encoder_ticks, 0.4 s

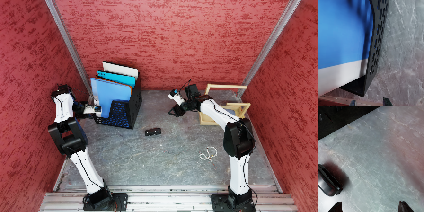R joints 22 122 103 -36 -28 -20, 471 -31 140, 29 61 -73, 80 -58 -16, 61. L joints 28 126 118 -75 20 117, 432 463 131, 26 -26 -93, -96 -1 -26, 28. Camera -110 66 895, 63 -1 -78, 0 -100 2
2296,3438,3221,1634,1732,1822,61,2370,3484,3387,1200,2280,3382,28

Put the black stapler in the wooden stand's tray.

2327,3526,3286,1532,1642,1560,60,2370,3484,3387,1200,2280,3382,28
